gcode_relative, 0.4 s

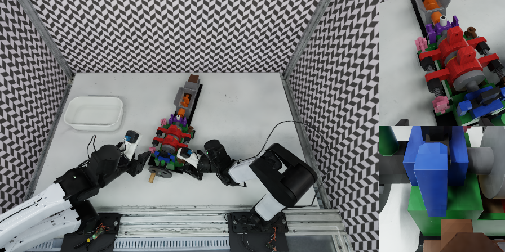R 213 -21 36, 22 84 -50, 97 -26 0, 29. L 216 119 170, 72 -49 -50, -57 -82 -1, 55. Camera -119 -39 880, 52 -1 -85, -1 -100 1

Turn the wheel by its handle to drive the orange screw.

T1 G91 G1 X-8.1 Y-15.6 Z10.3 A0.2 B0.1 C1.1 S30.1
T2 G91 G1 X0.0 Y0.0 Z0.0 A0.0 B0.0 C0.0 S56.1
